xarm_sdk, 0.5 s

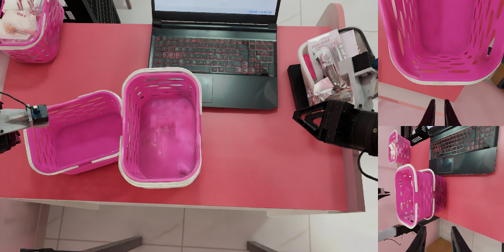R 310 -213 300, 38 61 -69, 4 -76 -65, 33. L 285 376 178, 4 -2 -100, -94 -33 -3, 13. Camera 133 -35 845, 28 5 -96, 4 -100 -4
right.set_servo_cartesian([309.6, -213.0, 300.3, -136.8, -17.9, -13.5])
right.set_gripper_position(295)
left.set_servo_cartesian([285.3, 376.5, 178.3, -178.4, -1.8, -70.5])
left.set_gripper_position(120)

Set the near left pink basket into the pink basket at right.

right.set_servo_cartesian([309.6, -213.1, 300.2, -136.9, -17.9, -13.5])
right.set_gripper_position(304)
left.set_servo_cartesian([334.6, 347.5, 178.0, -181.9, -23.2, -70.1])
left.set_gripper_position(380)
